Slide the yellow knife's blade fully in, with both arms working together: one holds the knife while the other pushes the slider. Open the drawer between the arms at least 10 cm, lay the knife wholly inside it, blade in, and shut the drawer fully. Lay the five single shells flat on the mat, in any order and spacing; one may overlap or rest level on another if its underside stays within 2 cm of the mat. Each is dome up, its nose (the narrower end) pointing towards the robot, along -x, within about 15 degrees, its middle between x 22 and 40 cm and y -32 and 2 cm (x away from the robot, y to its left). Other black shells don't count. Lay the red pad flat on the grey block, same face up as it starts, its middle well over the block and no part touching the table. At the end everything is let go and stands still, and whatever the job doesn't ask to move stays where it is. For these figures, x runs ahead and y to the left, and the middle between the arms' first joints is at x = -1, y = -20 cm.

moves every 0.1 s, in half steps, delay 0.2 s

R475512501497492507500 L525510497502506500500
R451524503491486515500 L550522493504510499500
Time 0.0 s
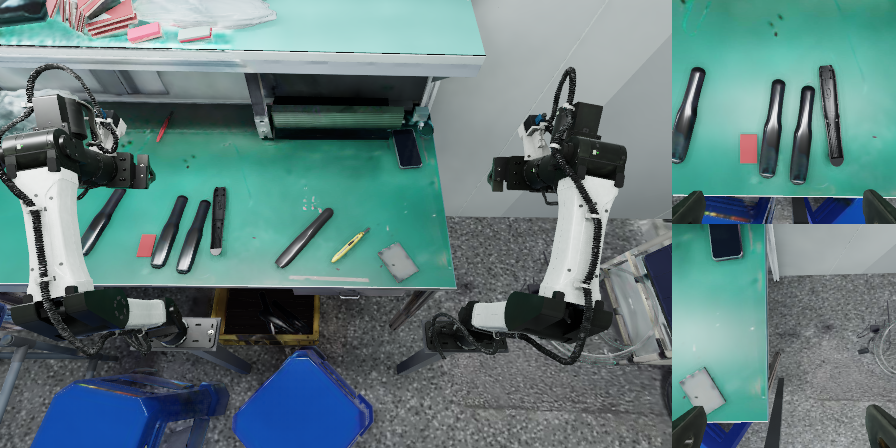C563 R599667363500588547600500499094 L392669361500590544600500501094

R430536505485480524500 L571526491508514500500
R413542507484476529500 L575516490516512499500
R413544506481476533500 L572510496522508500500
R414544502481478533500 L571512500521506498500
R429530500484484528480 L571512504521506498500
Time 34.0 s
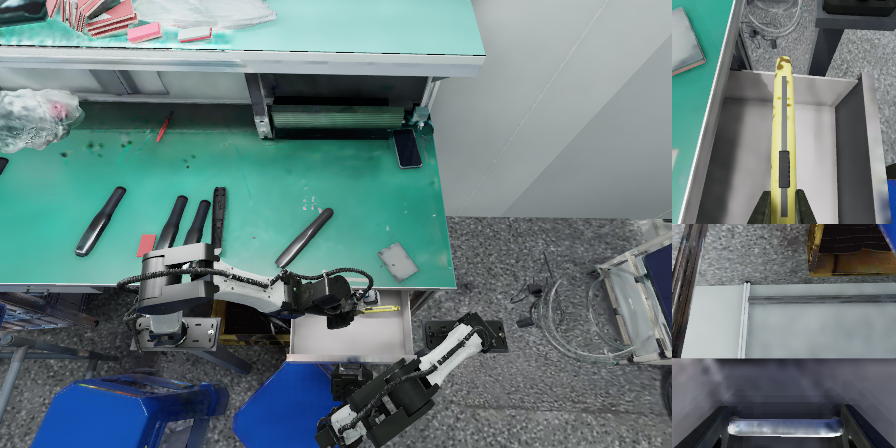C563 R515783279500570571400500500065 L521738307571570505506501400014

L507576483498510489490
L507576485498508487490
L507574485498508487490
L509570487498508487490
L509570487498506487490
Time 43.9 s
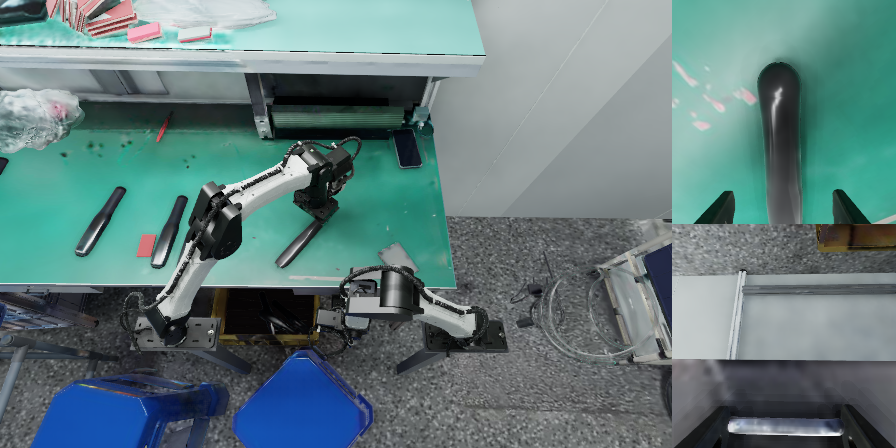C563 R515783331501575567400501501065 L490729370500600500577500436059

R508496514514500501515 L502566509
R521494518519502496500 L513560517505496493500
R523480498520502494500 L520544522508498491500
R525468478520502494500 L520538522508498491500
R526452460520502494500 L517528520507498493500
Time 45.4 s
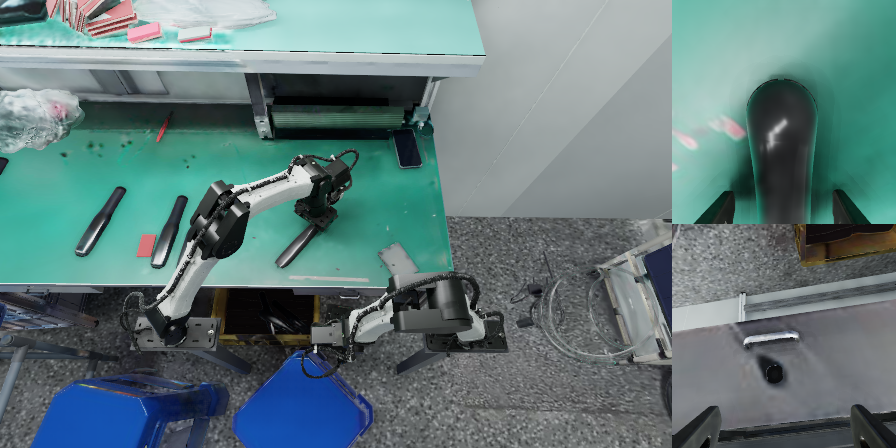C563 R512759315497582557401489510076 L490741371500600500578500437059

R602420530515520474494
R602420532515522474494
R595418533517522477500
R579440534519516477500
R569442534518514479500
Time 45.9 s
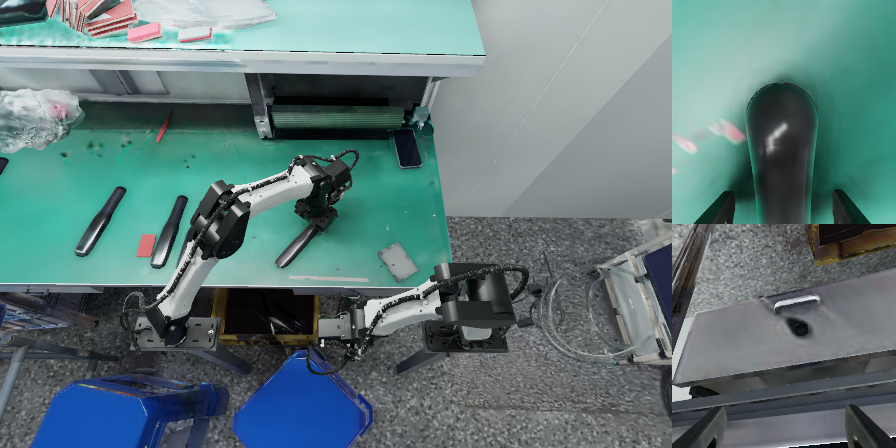C563 R520744313503585552403491521069 L490741371501600500578500437059

R565446533518514479500
R563442535518514479500
R552452535520510481500
R552458535522508482495
R553464533522508482495
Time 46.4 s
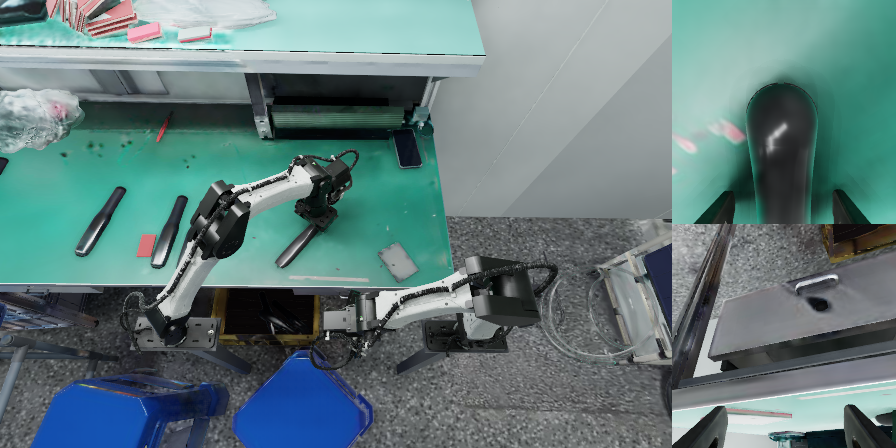C563 R525735313508587548404494528069 L490741371501600500578500437059

R550464534522508482500
R544464535521508484500
R542466535521506484500
R544468535521506484500
R544466535521506484500
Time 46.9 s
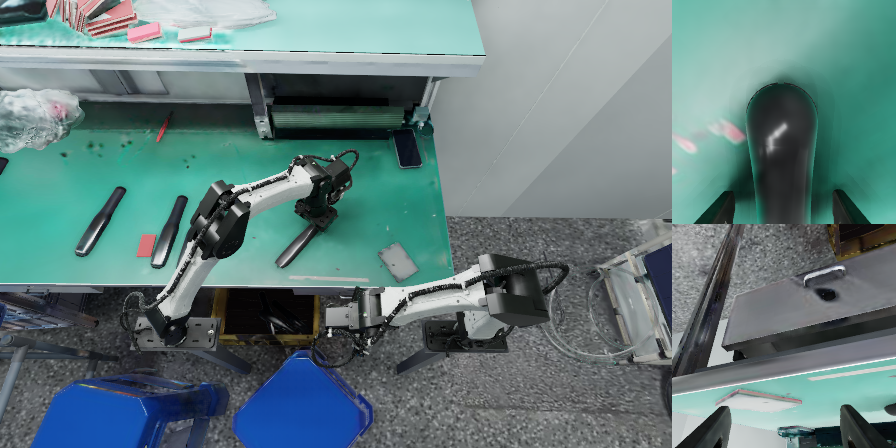C563 R528731313511588546405495532064 L490741371501600500578500437059

R542470537523506484500
R538476536523504484500
R536482536523502484500
R534484535523502484500
R532484537523502484500
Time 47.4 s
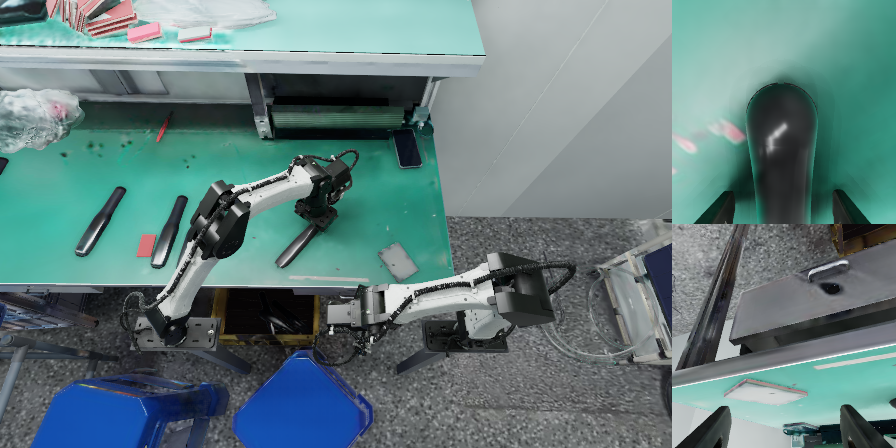C563 R529728313512588545406496533064 L490741371501600500578500437059

R532484537523502484500
R528484536523502486500
R520486532522500490500
R513488529520498492500
R506492524517496495500
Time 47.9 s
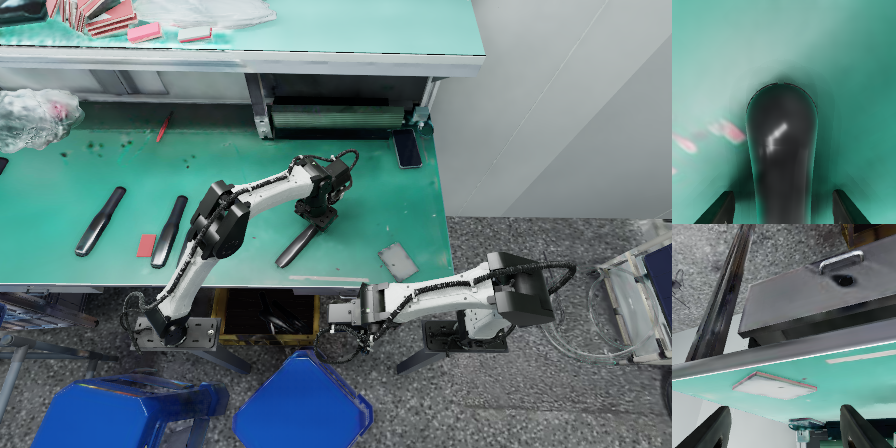C563 R532727314517587546406499535064 L490741371501600500578500437059

R503494517513496496500
R502498513509498498500
R503502507
R504504503
R504506501
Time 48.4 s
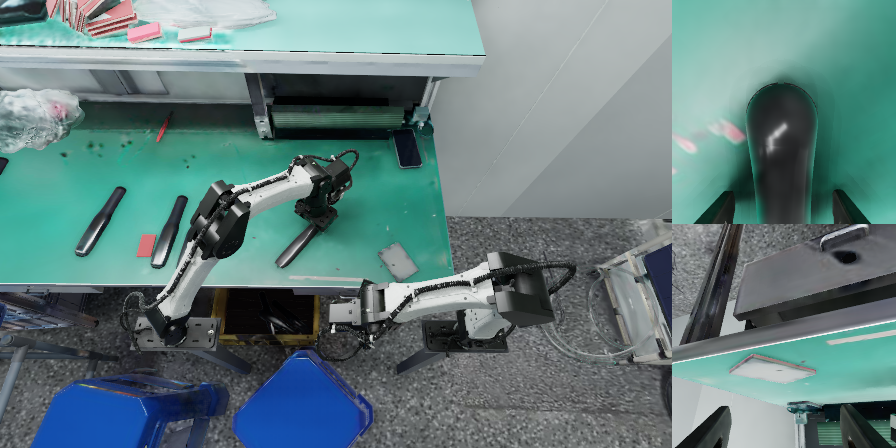C563 R533725317518583553406498534064 L490741371501600500578500437059

R502506498
R502506498
R502506498
R502506498
R502504498
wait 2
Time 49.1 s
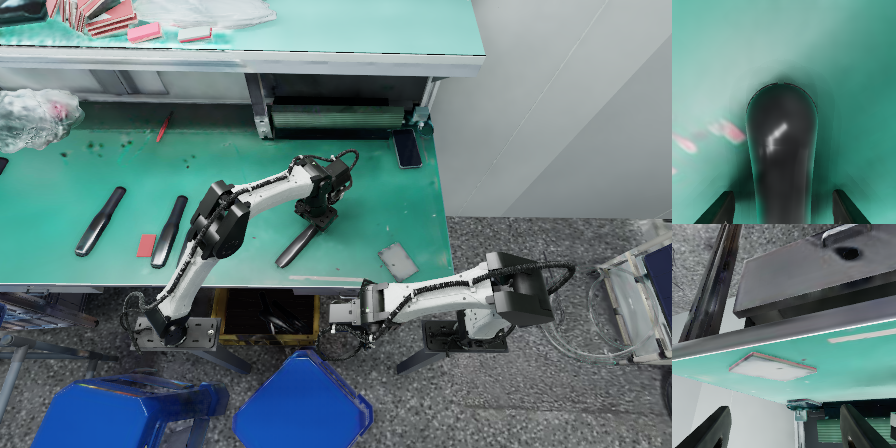C563 R533725317519582554406499534064 L490741371501600500578500437059

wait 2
R507494505493514503500 L498500500500500500461
R518484514489528506500 L498500500500500500461
R523476519484542509500 L501482496498500500480
R524466515479546512500 L503464494500500502488
R516458511480546519500 L503438496500500500488
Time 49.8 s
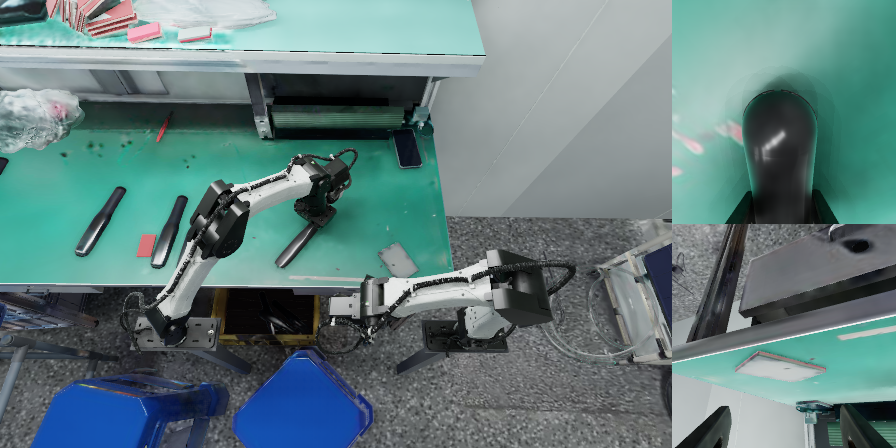C563 R536726320523583550409500542064 L489741371501600500578500438032

R517456509480546520500 L503412494500502500488
R518454510481546523500 L509414485500518500490
R518454510481548523500 L513428476500534502490
R517454509483548525500 L515444464499548504490
R515454507483548525500 L520450459499558504490
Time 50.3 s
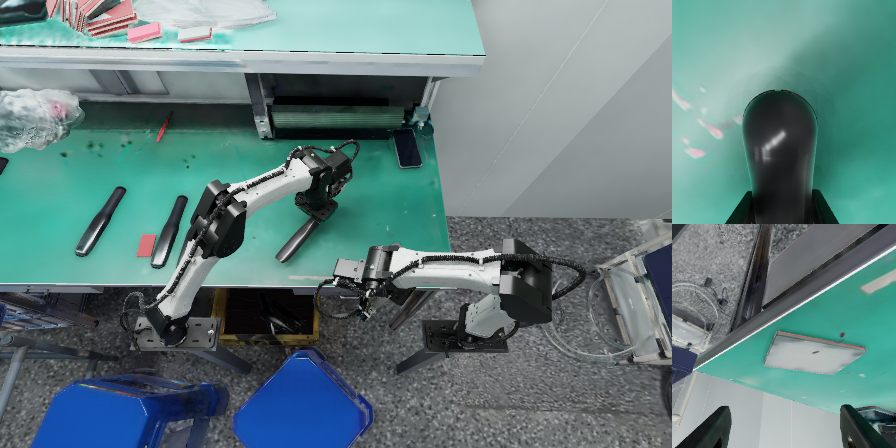C563 R543721326532590531429500570064 L490734373501600501576500435032

R515456507486546528500 L528454459499564504490
R515456509486546528500 L533454457502566502490
R513456509488546528500 L530458459502566502490
R510454510490548531500 L525460456499566504490
R508456510492548531500 L526458460502566502490
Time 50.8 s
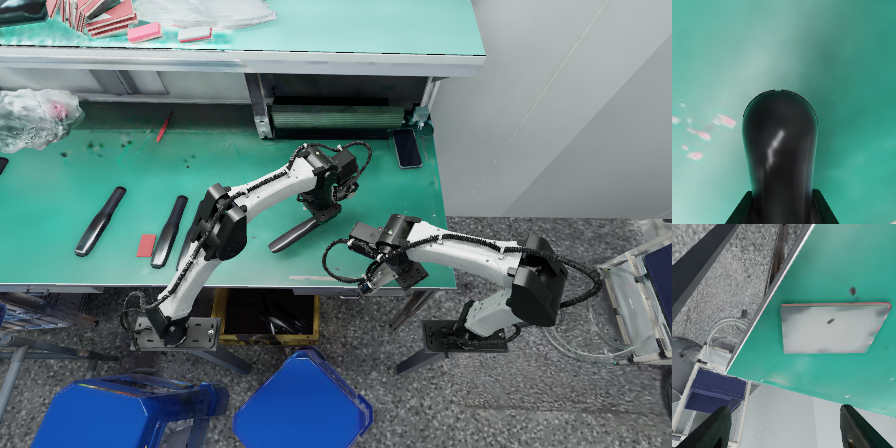C563 R548717330530594516452500588064 L493730370500600501555501416032

R508456512494548531500 L528460461502566502490
R506456513496546532500 L526462458502566502490
R505458515497546534500 L528464459500566502490
R505458515501546535500 L528466459500566502490
R503456517503546535500 L528466459500566502490
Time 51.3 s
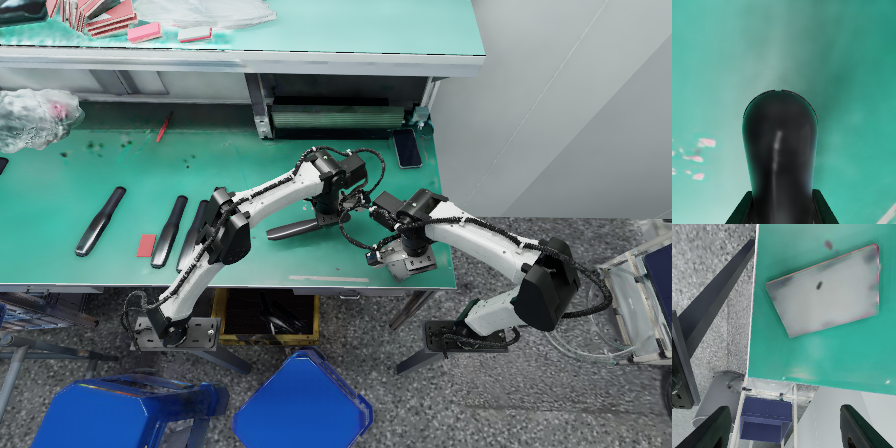C563 R554713335521598503483500598064 L498727366500600502522502403032

R500456518505546536500 L527468456502566502490
R500458520508546534500 L525468456502566502490
R500458522508548534500 L527470456502566502490
R499458526510548534500 L528470459502566500490
R498458530514548535500 L526474460500566500490
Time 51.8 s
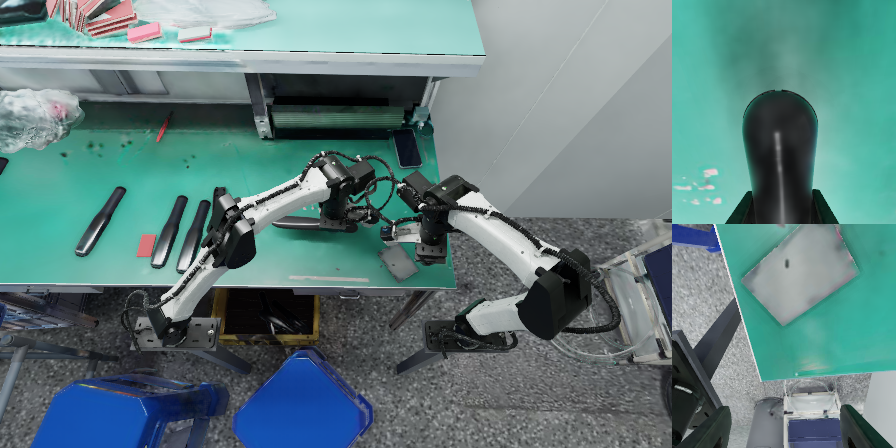C563 R560710338509600499514500599064 L502726362500600503487503401032

R496458532518546534500 L525476458500566500490
R495458536522546535500 L528476459500566500490
R494460540524546535500 L531478457500566500490
R496462544526548534500 L531480455500566500490
R496466544526548532500 L527482454500566500490
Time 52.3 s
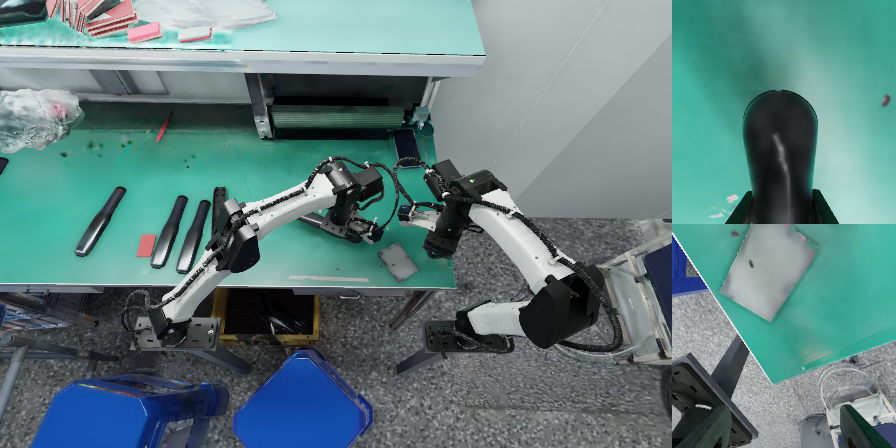C563 R565707342497600501545500589064 L506726358500600504454504411032

R496470542527548530500 L527482454500566500490
R500472543529548530500 L529482457500566498490
R501472545529548528500 L531486457500566498490
R501470549531548528500 L535486458501566496490
R502468551534548525500 L537488458501566494490
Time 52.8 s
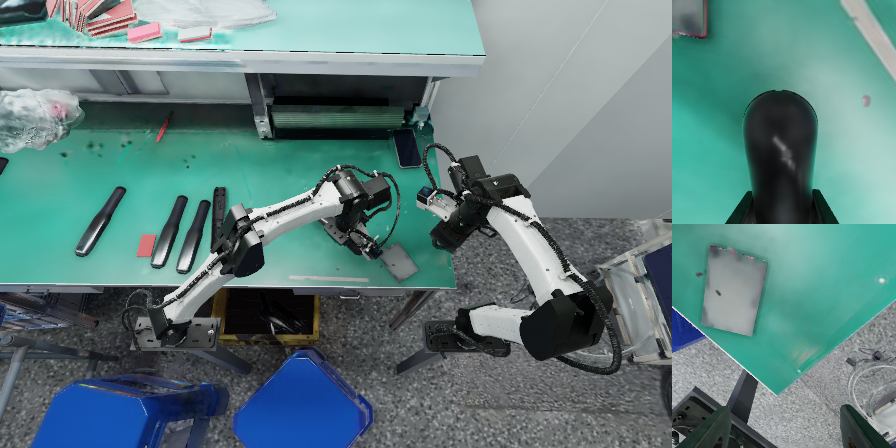C563 R571704346489599513573499568064 L510728354500600504423503436032

R502468551536548523500 L540488461501568494490
R504466554539548522500 L544488462502568492490
R507464556539548522500 L545492460502568492490
R504466552533536517500 L545492460502566492490
R499468545528522512500 L545488458500566490490
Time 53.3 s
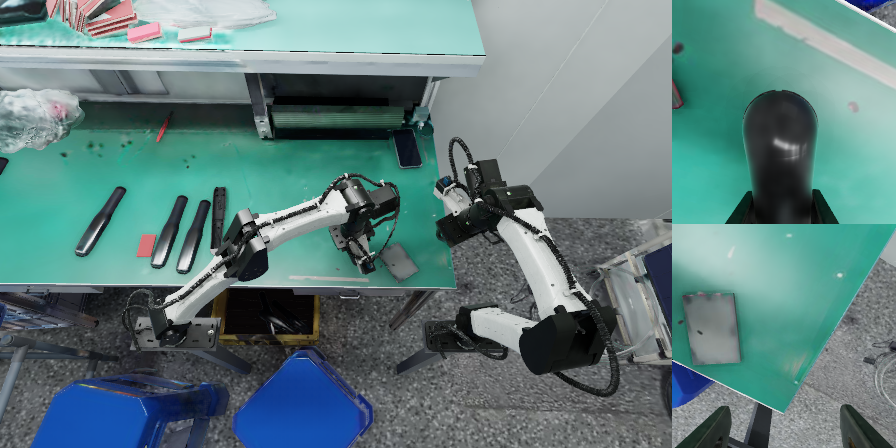C563 R574704350487596526589499546064 L513731350500600504407501463032

R495470536525510509500 L539492465500550492490
R494470531523506507500 L532494472498534491490
R494472529521504506500 L527496477498520491490
R495470527522502504500 L525496476497514493490
R493474525520502504500 L521500476495512495490
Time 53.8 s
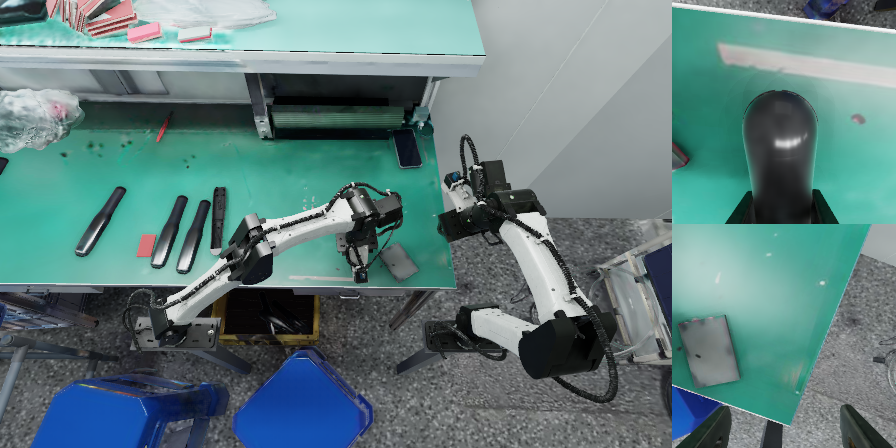C563 R575703353487594532594501535064 L516734348500600504401501490032

R494480519514500503500 L518508473494510499490
R495488513508500502500 L519514475494510499490
R497494507 L521516476494508497490
R497496504 L523508476495508495490
L525502476495508493490
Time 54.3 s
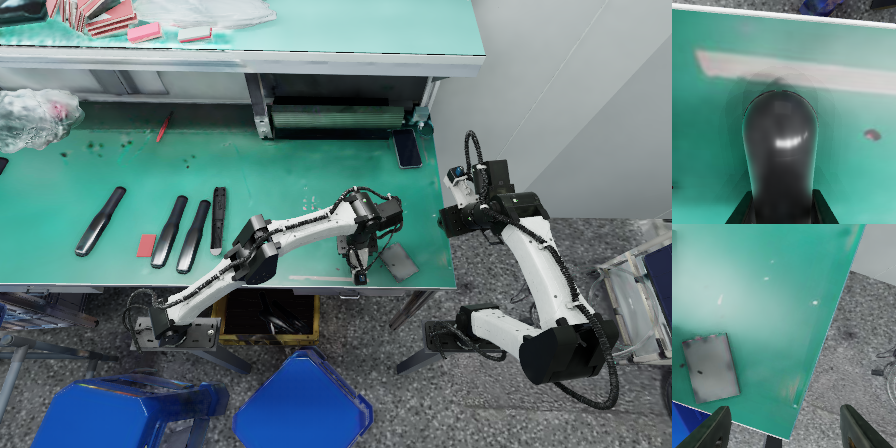C563 R575700356486591540594499533064 L516740348498600503400498492032

L525502476497508493490
L525502476497508493490
L523502476495508493490
L523502476495508493490
L523502476495508493514
L521502476495506493514
L521502476495506493510
L514502478496506497500
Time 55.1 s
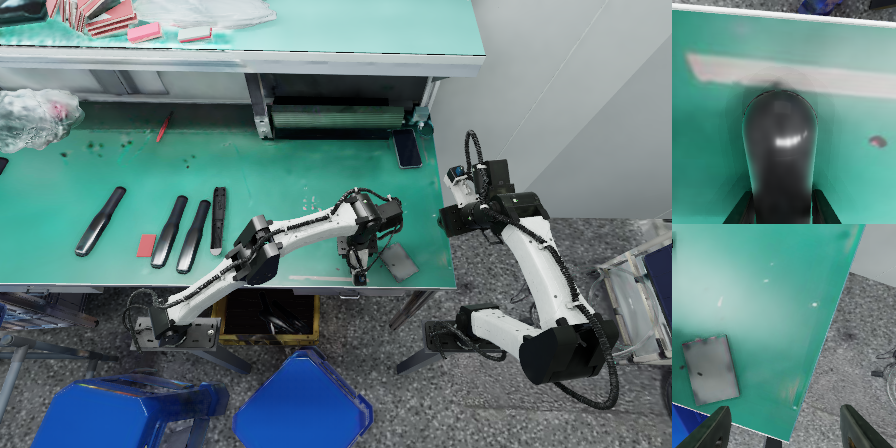C563 R574700356486591540594499533064 L516741348498600503400498492039

L505500483
L503500484
L503482484496502497500
L503464484
L503442484499500494500
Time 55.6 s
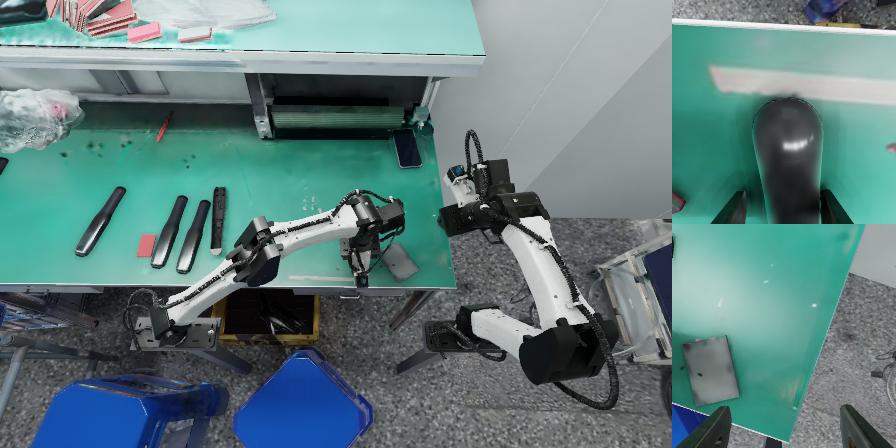C563 R574700356486590541594499533064 L518741347500600503400500495044

L502424488500500490500
L494416497504498491500
L490404508506496491515
L488396510506496489515
L488390512507496487507
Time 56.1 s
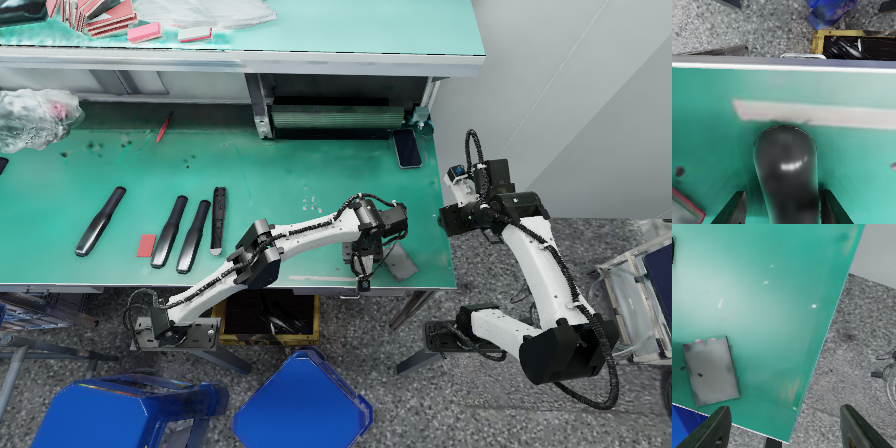C563 R574699356486590541594499533064 L520741343502600501400502497048

L488388512507496487500
L486392509508496489500
L482400509508496491500
L480404508506496491500
L480402510506496491500
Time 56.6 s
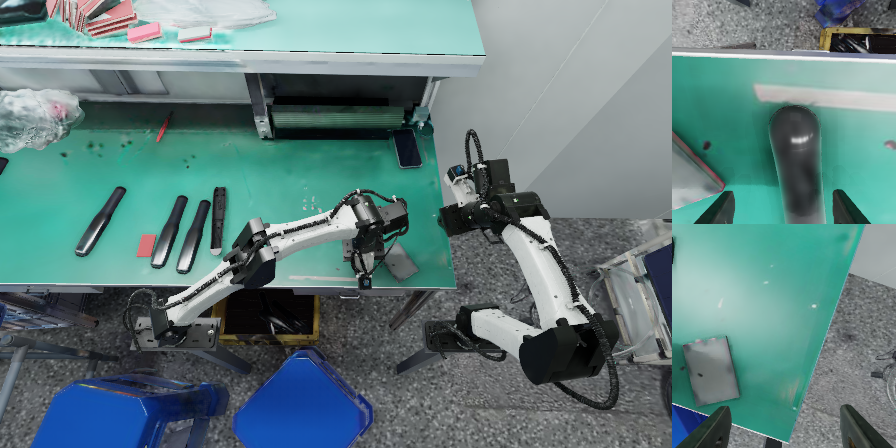C563 R574699356486590541594499533064 L521735343506600502400506497059

L480406508505496493500
L478416508505496495500
L478422508505496495500
L480422508505496495500
L480422508505496495500
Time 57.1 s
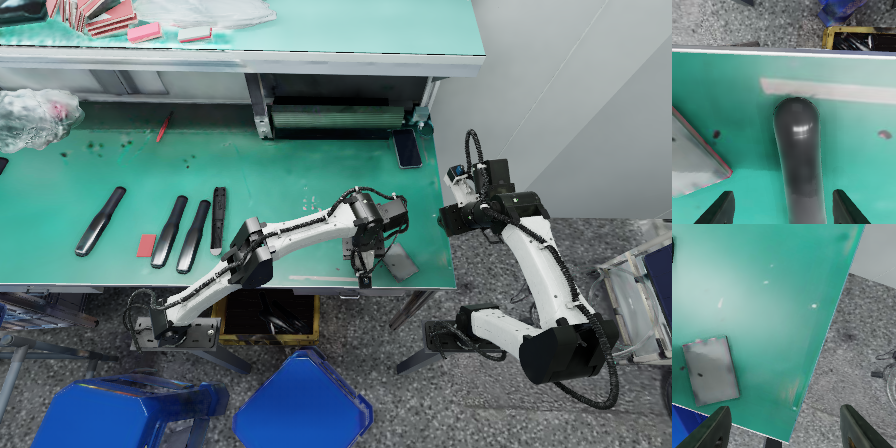C563 R574700356486590541594499533064 L521732343507600503400508497059

L480422508505496495500
L484426507505496493500
L490438510505496493500
L492462511505496497500
L494490511
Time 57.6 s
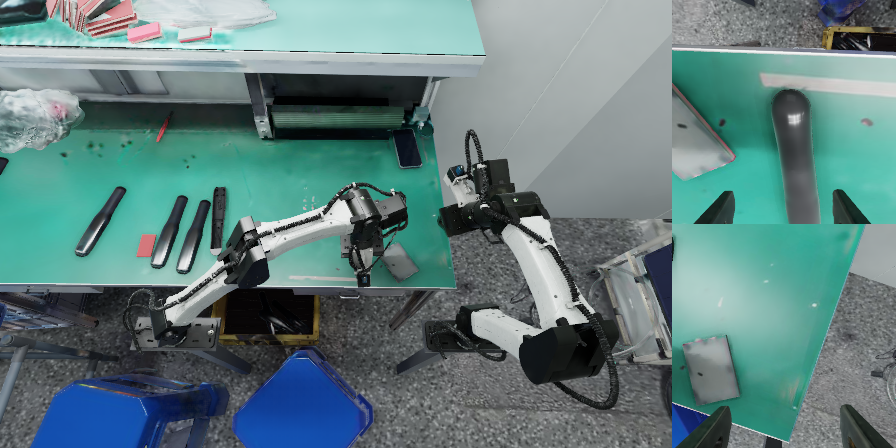C563 R574700356486591540594499533064 L520726343509600503400509497059

L492512509
L495518505
L497516504
L500518502
L500516500
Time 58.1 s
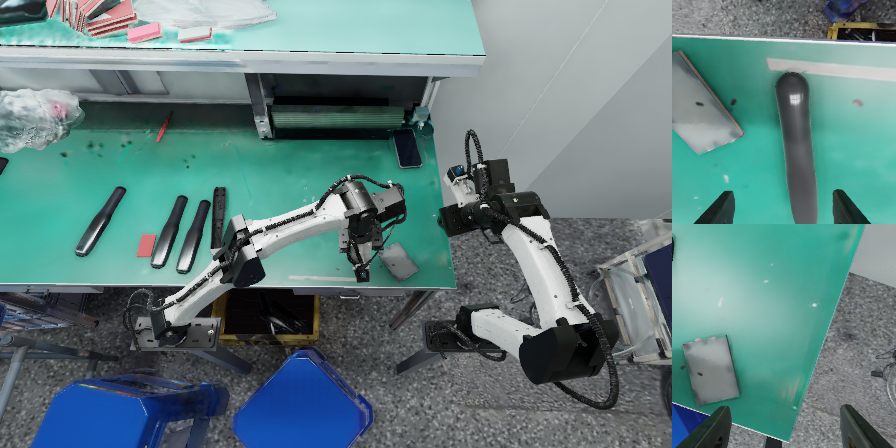C563 R574700356486591540594499533064 L519720344511599505401511496059

L500516500
L500516500
L500516498
L500516498
L502514498
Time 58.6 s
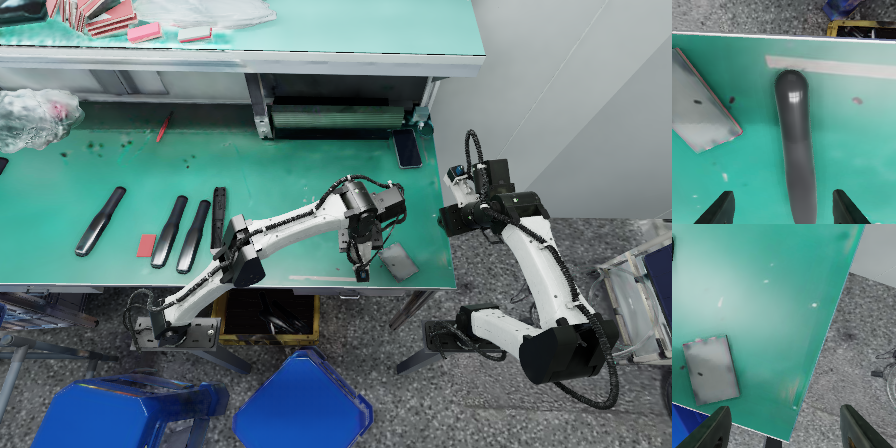C563 R574700356486591540594499533064 L519721344510599506401511496059

L504510501
L504508501
L506506501
L506504501
L506500501
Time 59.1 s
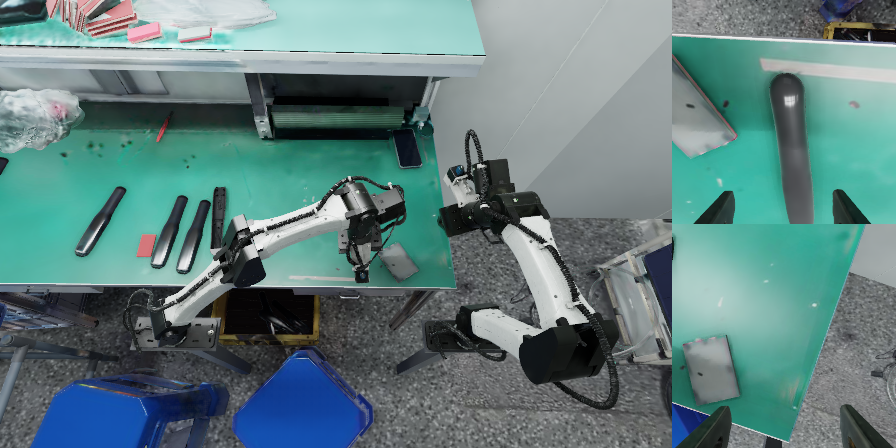C563 R574700356486591540594499533064 L519722344509599505401509496059

L506496501
L506492501
L506492501
L504492501
L504492501
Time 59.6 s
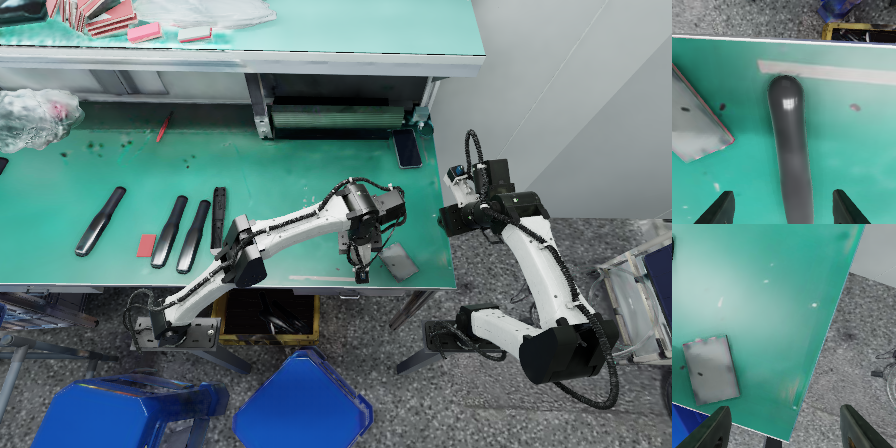C563 R574700356486591540594499533064 L519723344508600505400509496059

L502492500
L502492500
L499492504500498498500
L491492515500490498500
L480492531498480498500
L462490550498464498500
L440490568496450499500
L423480581496438497500
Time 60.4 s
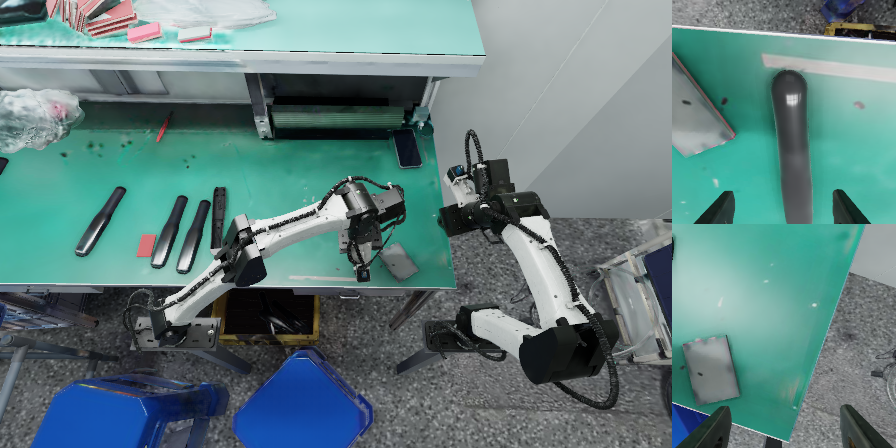C563 R574700356486591540594499533064 L517725347508600505401509489059

L413462589499426494500
L403454591500416490500
L389454590500408490500
L375464586500400492500
L366470582500394492500
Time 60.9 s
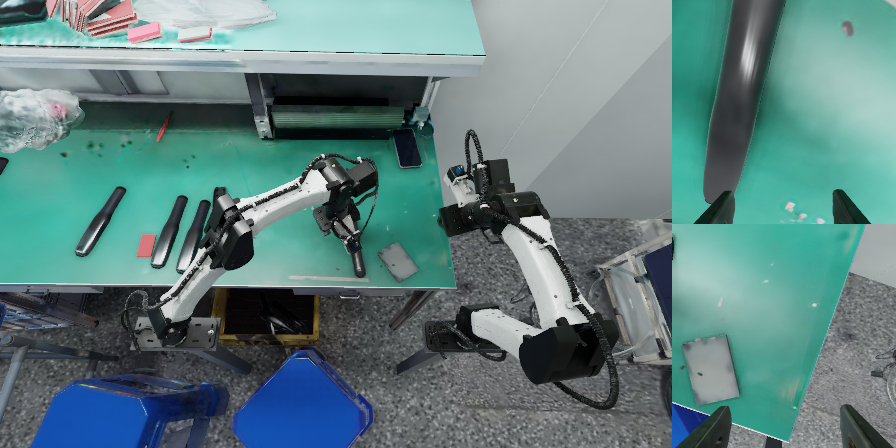C563 R574700356486591540594499533064 L501726363504600504414505449059

L355474574499388494500
L349476564500384492500
L343478551502382492500
L340480536502380492500
L342482524503380493500
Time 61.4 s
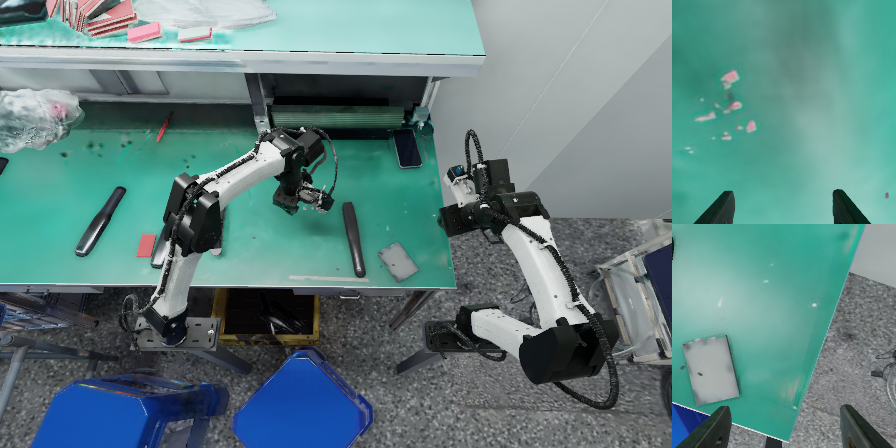C563 R574700356486591540594499533064 L471725379501600502467503406059

L347486511503380494500
L352490498503382494500
L358494487503384494500
L368496476505390495500
L379496470505396497500
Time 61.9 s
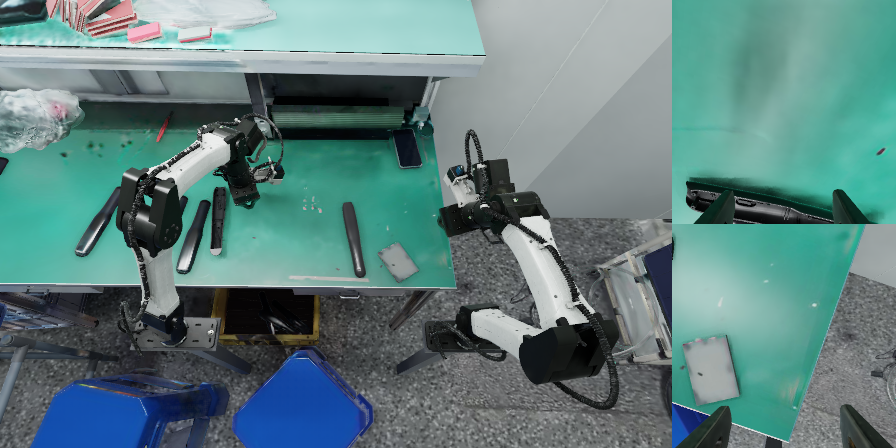C563 R574700356486591540594499533064 L437727382499600500543500410059

L395498465507402497500
L408500462507410497500
L420500460507420497500
L434498465506430499500
L449496470506442499500
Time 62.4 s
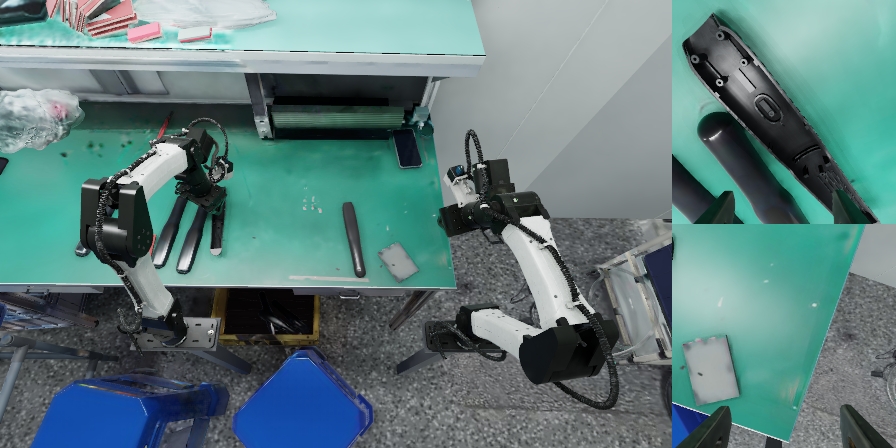C563 R574700356486591540594499533064 L413729375499600498589500454059

L464496475506456499500
L477494481506470499500
L488492489506482499500
L493490495506490499500
L497490493504494499500
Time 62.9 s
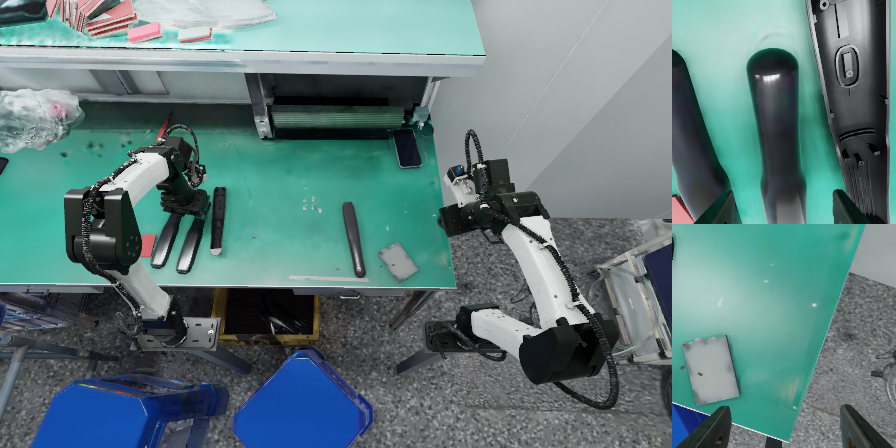C563 R574700356486591540594499533064 L405731371499600498599500484059

L497490493
L498490491
L498490491
L497490493
L499494496
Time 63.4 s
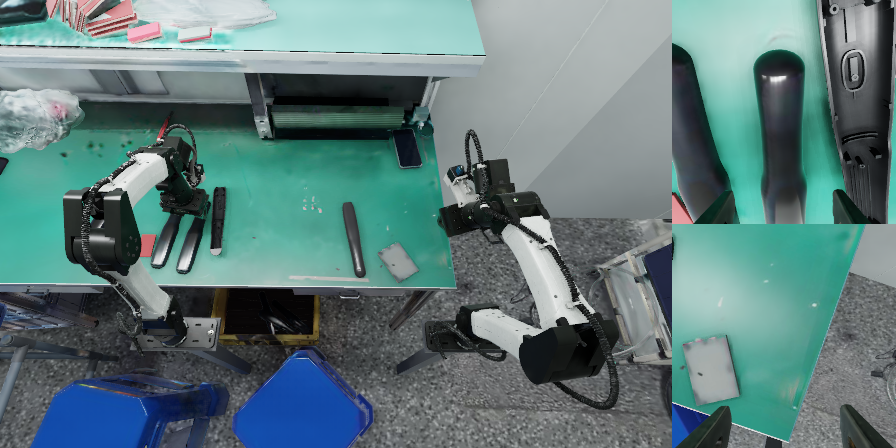C563 R574700356486591540594499533064 L404730371500600499599500486059

hold
L501502496
hold
hold
hold
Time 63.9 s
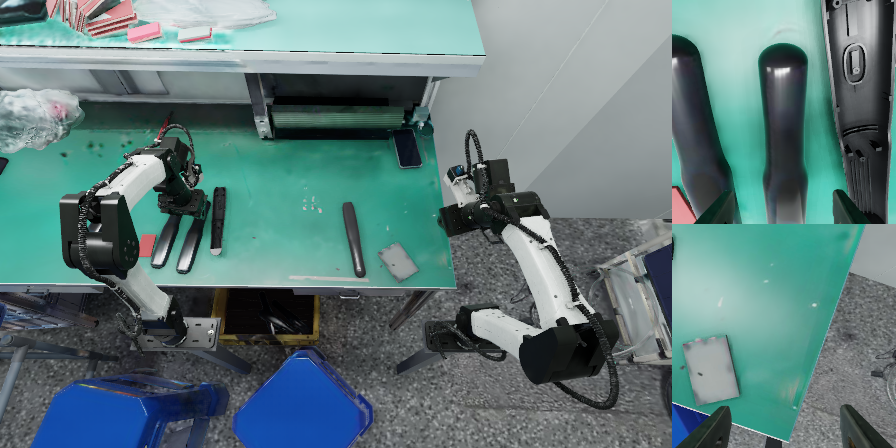C563 R574700356486591540594499533064 L404729370500600500599501487059

L502520498500500500495
L502534498500500500495
L500542498
L501536504
L500534508
L500534508
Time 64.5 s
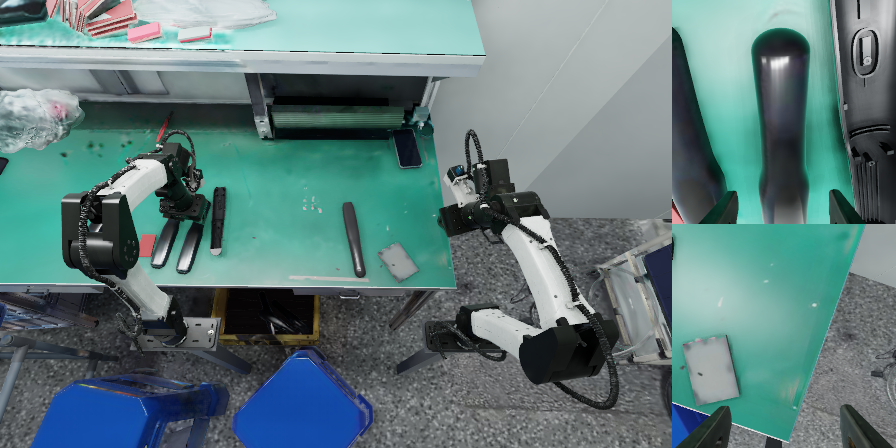C563 R574700356486591540594499533064 L404733368500600499599500487054

L501534506
L501536504
L502534502
L500536500
L500538500
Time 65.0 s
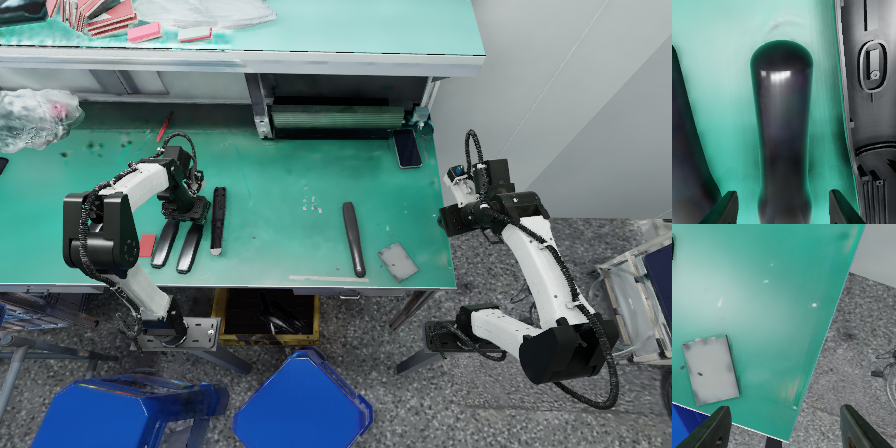C563 R574700356486591540594499533064 L404736369500600502599501487054

L500536498
L500530498
L500524498
L500522498
L500522498
